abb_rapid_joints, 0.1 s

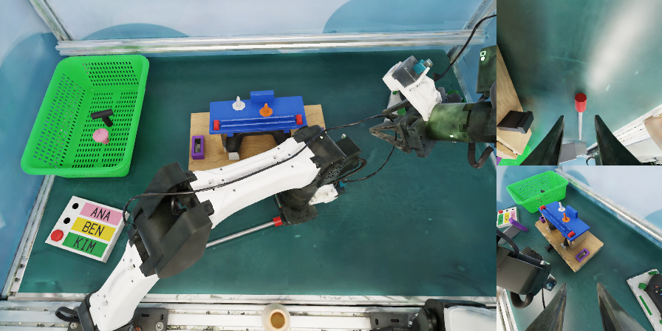R joints -2 77 71 -48 -38 -40, 334 -210 243, 47 60 -64, 78 -62 -1, 40. L joints -58 134 115 -81 -3 13, 229 -40 52, -4 17 -98, -95 -32 -1, 41. Camera 2 6 708, 47 5 -88, 2 -100 -5
T_ROB_R: MoveAbsJ [-1.5,77.4,70.9,-48.2,-38.1,-40.3], vmax, fine, tool0;
T_ROB_R: g_MoveTo 40.5;
T_ROB_L: MoveAbsJ [-57.9,134.0,115.4,-81.1,-2.8,13.4], vmax, fine, tool0;
T_ROB_L: g_MoveTo 40.5;

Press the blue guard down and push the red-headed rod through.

T_ROB_L: MoveAbsJ [-57.7,133.5,111.2,-76.9,-2.8,13.3], vmax, fine, tool0;
T_ROB_L: g_MoveTo 40.1;
